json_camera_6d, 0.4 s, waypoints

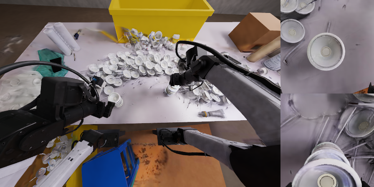R 224 -65 491, 0 10 100, 100 1 0, 68. L -173 39 378, 16 -12 98, 95 29 -12, 91. Camera 557, 1 -41 -91
{"right": {"position": [0.224, -0.065, 0.491], "rotation": [0.007, -0.995, 0.100, 1.000, 0.008, 0.003], "gripper": 0.068}, "left": {"position": [-0.173, 0.039, 0.378], "rotation": [0.267, -0.951, -0.159, 0.950, 0.287, -0.123], "gripper": 0.091}}

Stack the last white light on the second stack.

{"right": {"position": [0.223, -0.058, 0.495], "rotation": [0.000, -0.994, 0.113, 1.000, 0.002, 0.012], "gripper": 0.061}, "left": {"position": [-0.173, 0.039, 0.378], "rotation": [0.269, -0.952, -0.149, 0.951, 0.287, -0.119], "gripper": 0.091}}
